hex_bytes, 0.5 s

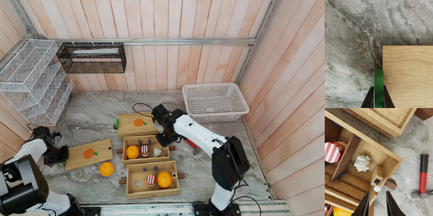R 20 760 407, -10 99 14, 81 0 59, 25. L -499 844 356, -6 98 17, 96 1 28, 11. Camera 882, 0 77 63, 100 0 0

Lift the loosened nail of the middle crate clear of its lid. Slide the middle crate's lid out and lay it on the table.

800800800800800800B877D48048827F37D77FEF3B
